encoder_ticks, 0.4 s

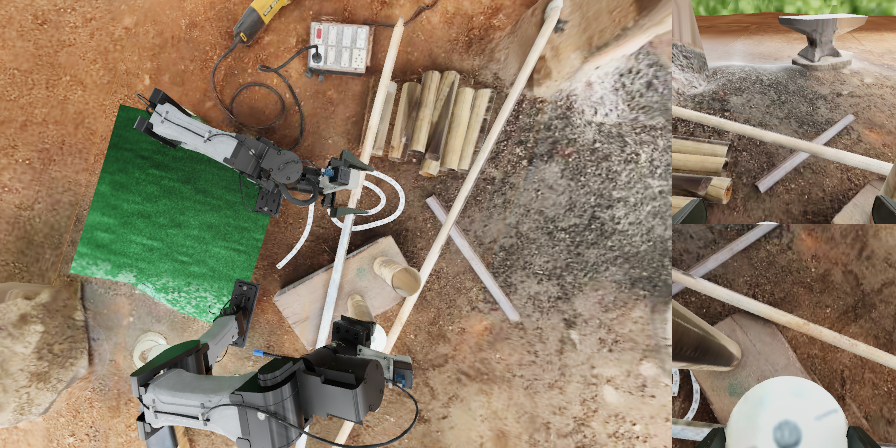R joints 24 95 117 -77 9 12, 361 -89 434, 58 9 -81, 16 -99 1, 64. L joints -11 36 37 -10 -16 -2, 286 211 405, 99 8 -14, 8 -100 -1, 92. Camera 244 98 957, -1 5 -100, 97 24 0
2322,3127,3383,1167,2152,2187,64,1920,2458,2473,1933,1868,2023,92

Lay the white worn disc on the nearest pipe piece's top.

2311,3099,3304,1204,2133,2173,59,1920,2458,2473,1933,1868,2023,92
